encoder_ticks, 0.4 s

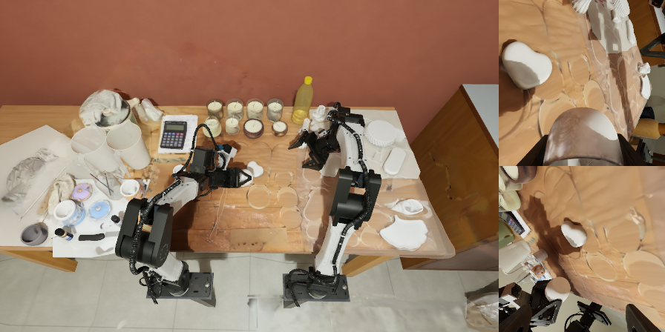R joints -9 118 106 -78 -41 23, 406 -173 159, 10 66 -75, -50 -62 -61, 82. L joints -13 92 50 -7 45 -17, 341 21 115, 29 -79 -53, -37 -61 70, 56. Camera -110 -14 948, 51 2 -86, 2 -100 -1
1946,3385,3250,1155,1576,2314,82,1901,3095,2613,1973,2559,1857,56

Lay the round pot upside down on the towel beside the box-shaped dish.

1978,3351,3192,1121,1429,2368,83,1857,3150,2601,2285,2631,1781,41
